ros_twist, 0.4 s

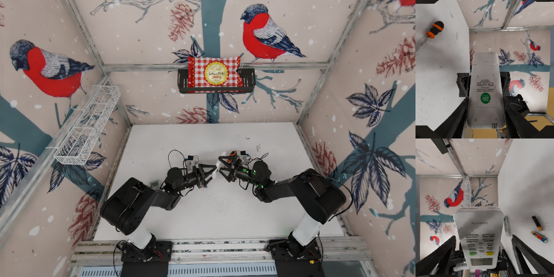R 319 -8 167, 46 89 -1, -2 0 -100, 90. L 282 24 171, 38 -92 0, -1 0 100, 54. Camera -117 55 875, 64 -1 -77, -1 -100 0

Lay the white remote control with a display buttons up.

right_twist: {linear: {x: 0.000, y: 0.000, z: 0.000}, angular: {x: 0.00, y: -0.01, z: 0.00}}
right_gripper: {position: 0.090}
left_twist: {linear: {x: 0.000, y: 0.000, z: 0.000}, angular: {x: 0.00, y: 0.00, z: 0.00}}
left_gripper: {position: 0.040}
